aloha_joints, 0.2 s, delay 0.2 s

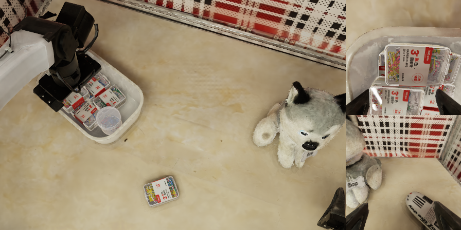R joints 2 91 16 63 3 -2, 381 -303 113, 98 -3 -21, -2 -100 4, 90. L joints 2 125 102 -62 -11 -68, 441 355 58, 8 19 -98, 94 -33 1, 88. Camera 150 -1 782, 39 14 -91, 33 -94 0
[0.037, 2.187, 1.780, -1.074, -0.196, -1.192, 0.98, 0.033, 1.589, 0.277, 1.101, 0.058, -0.027, 1.00]

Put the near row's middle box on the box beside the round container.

[0.037, 2.187, 1.781, -1.088, -0.202, -1.194, 0.99, 0.033, 1.589, 0.277, 1.101, 0.058, -0.027, 1.00]
